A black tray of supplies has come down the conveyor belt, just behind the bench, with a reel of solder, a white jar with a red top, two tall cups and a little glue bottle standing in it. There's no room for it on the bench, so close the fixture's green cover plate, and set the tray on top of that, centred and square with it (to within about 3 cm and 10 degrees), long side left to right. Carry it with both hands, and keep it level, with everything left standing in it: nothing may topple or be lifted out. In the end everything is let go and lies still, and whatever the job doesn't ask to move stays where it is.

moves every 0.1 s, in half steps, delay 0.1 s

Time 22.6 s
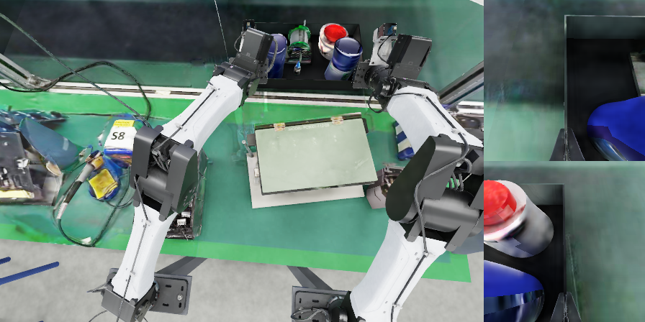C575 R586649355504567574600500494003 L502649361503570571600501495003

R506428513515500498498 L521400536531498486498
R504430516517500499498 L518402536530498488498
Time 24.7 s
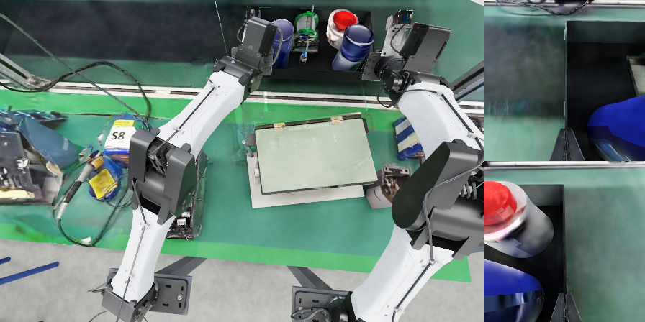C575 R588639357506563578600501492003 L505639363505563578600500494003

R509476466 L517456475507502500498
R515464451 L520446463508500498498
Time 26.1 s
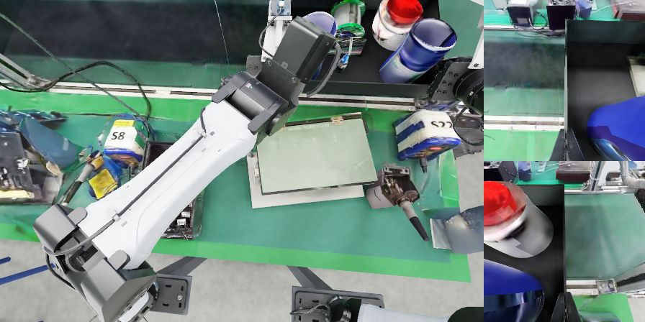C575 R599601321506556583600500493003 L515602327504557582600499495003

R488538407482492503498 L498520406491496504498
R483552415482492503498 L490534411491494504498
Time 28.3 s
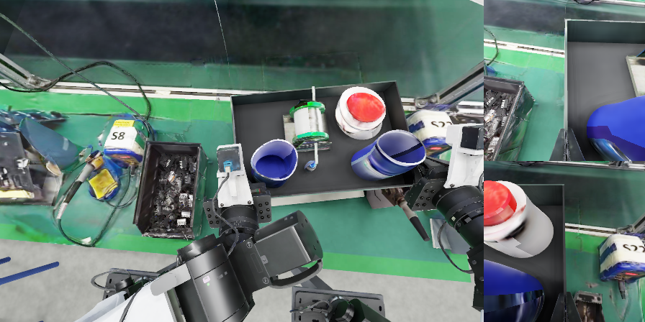C575 R579608275493561579600500508003 L496608269492561579599499510003

R504546481492498502498 L472566481493504543498
R505542487493500500498 L473564486492504544498
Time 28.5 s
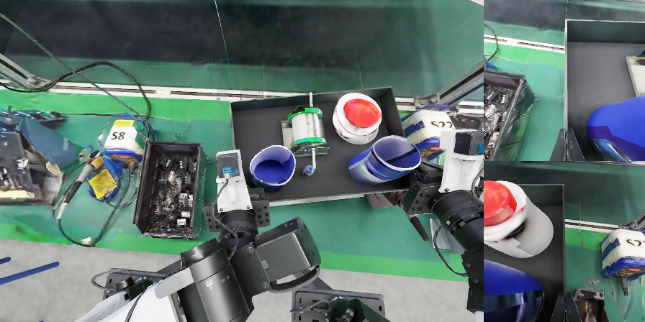C575 R578609275493561579600500509003 L495609268492562578599499511003

R506544490492500502498 L471564490491506546498
R508546491492500502498 L470568492490506548498
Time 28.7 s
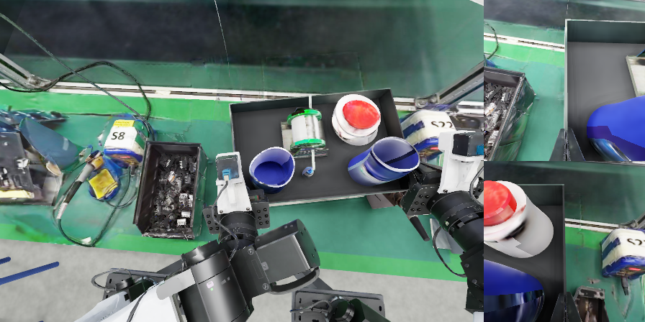C575 R578610274493561579600500509003 L495610267492562578599499511003

R508546491492500502498 L470568492490506548498
R508548491492500502498 L470570492489506547498
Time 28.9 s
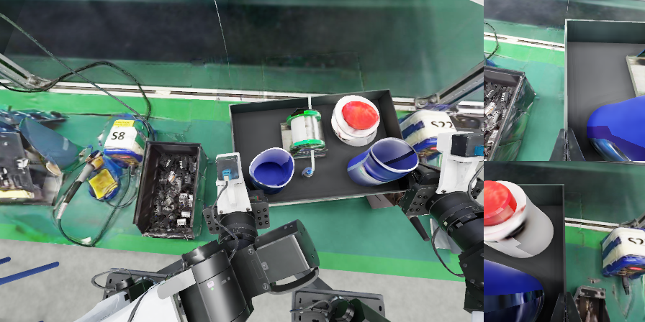C575 R578610274493562578600500509003 L495610267492562578599499511003

R508550491490500501498 L470574492489506547498
R508548491490500501498 L470572492489506547498
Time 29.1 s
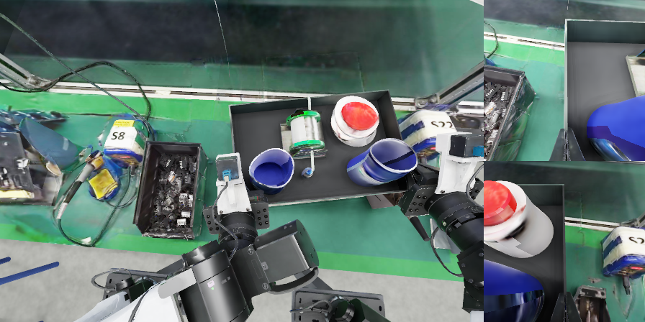C575 R578611274493562578600500509003 L495611267492562578599499511003

R510544492490500501498 L470568492489506547498
R510542492490500501498 L470566492489506547498
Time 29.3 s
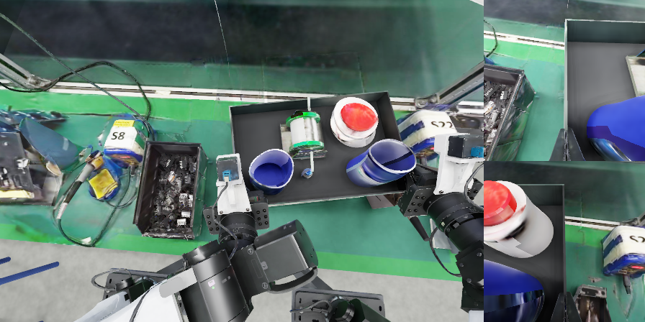C575 R578612274493562578600500509003 L495612267492563578599499511003

R510540492490500501498 L470564492489506547498
R510540492490500501498 L470564492489506547498
R510540492490500501498 L470564492489506547498
R510540492492500502498 L470562492489506547498
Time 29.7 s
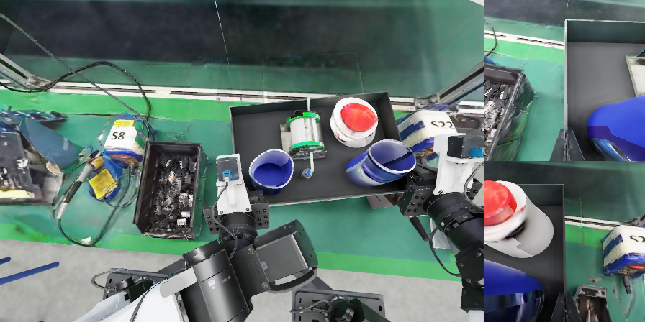C575 R578612274493562578600500509003 L495612267492563577599499511003

R507530492492500502498 L469554493490506545498
R502520492495500501498 L468542495493506543498
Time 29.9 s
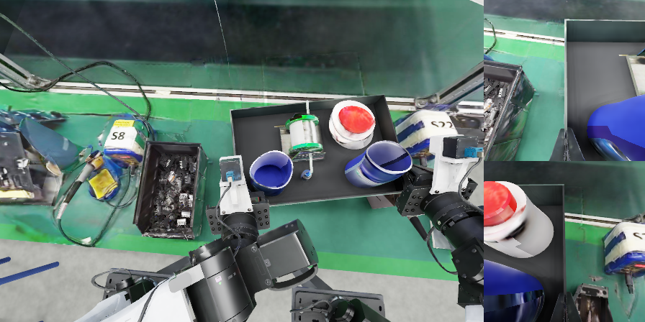C575 R578614274492563577600500509003 L495614267491564577599501511003

R502520492495500501498 L468542495493506543498
R500526488490500501498 L461554488490506541498
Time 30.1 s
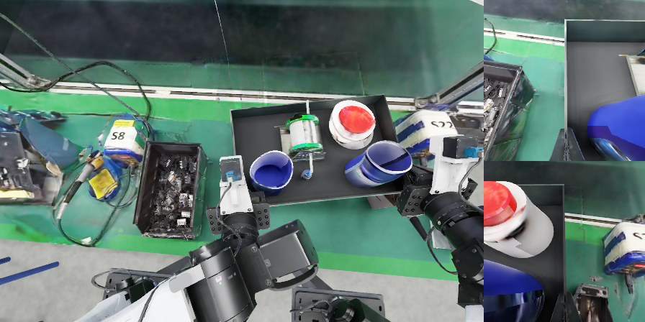C575 R578614274492563577600500509003 L495614267491563577599501511003

R499534483487500502498 L450564482485506540498
R499534483487500502514 L448564481484506539514
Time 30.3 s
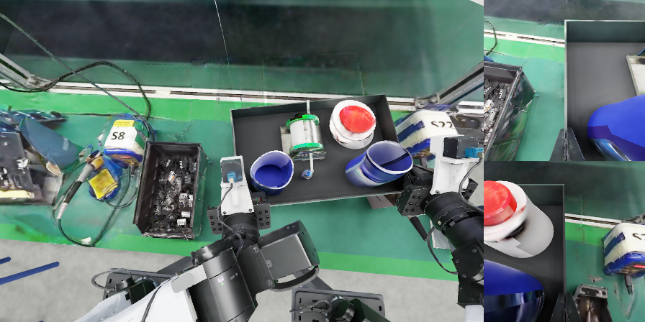C575 R578614274493563578600500509003 L496614267491562578599501511003

R498534485487500502512 L451564480482506538512
R497536482485504505509 L453566477478508541509
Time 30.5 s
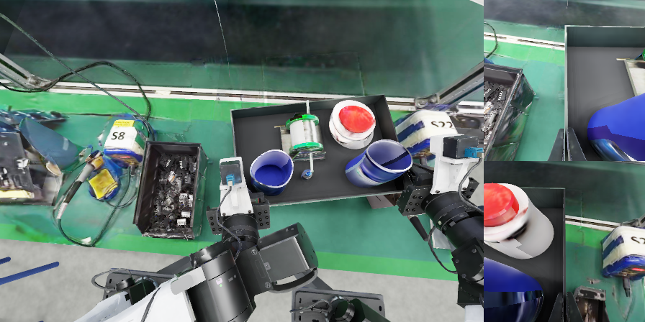C575 R579613275493560579599495512010 L495614267491559580599500511009

R489552468475508518500 L456566472472508539500
R489552468474512520500 L456568469469508540500
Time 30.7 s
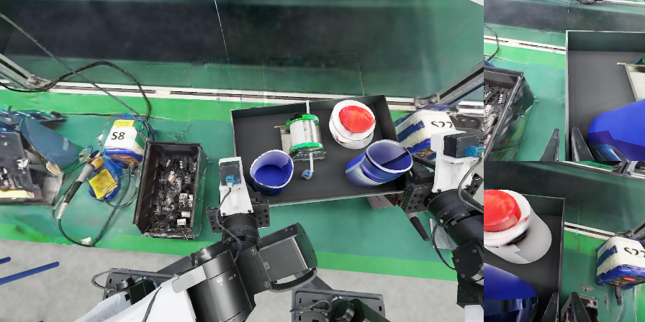C575 R579612276494558581599491514014 L495614268490557581599500512014

R490552466473512521500 L456568469469508540500
R493536465473512521500 L451546469471508534500
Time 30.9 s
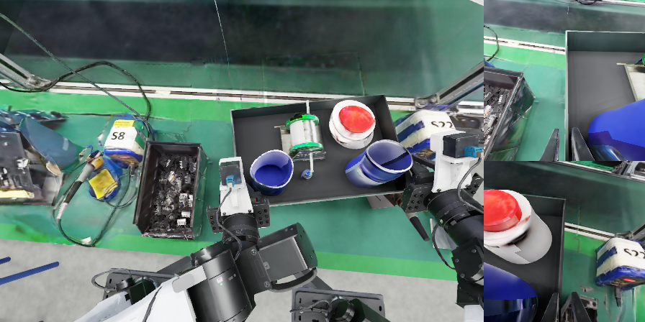C575 R579612276494558581598490515014 L495614268490557582599500512014

R494518464476512521500 L448526467474506529500
R500496453479510520500 L442500456474506520500
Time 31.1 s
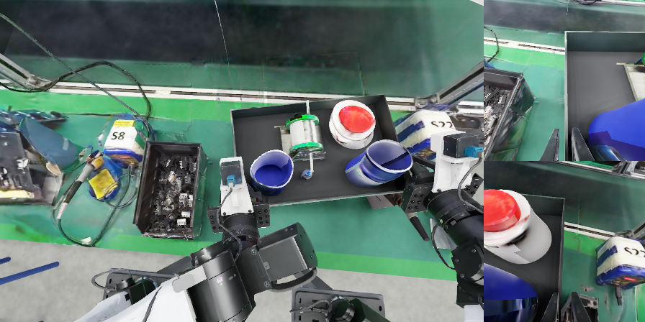C575 R580612276494559580599492513014 L495614268490557581599501511014

R505472445483508518500 L438474447477504512500
R512456437486508512504 L440456432479504504500
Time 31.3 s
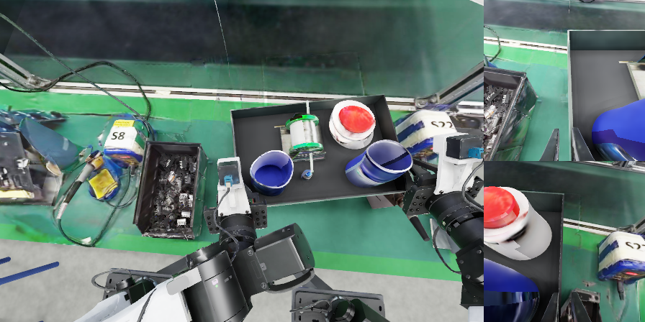C575 R580612274492561579599496513014 L494613267491559580599500510014

R518446431489506507500 L435444422481502505500
R519442430491504504506 L432440415483500506508
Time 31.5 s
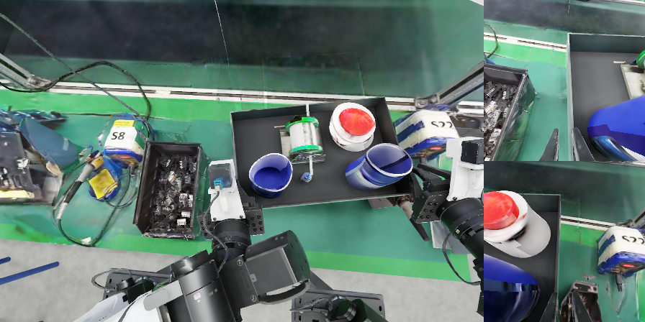C575 R585605270497560580600494508018 L491607262495561579600496509014

R495460427486496512500 L442448417483500501508
R478478431483492520535 L445464423484498504537
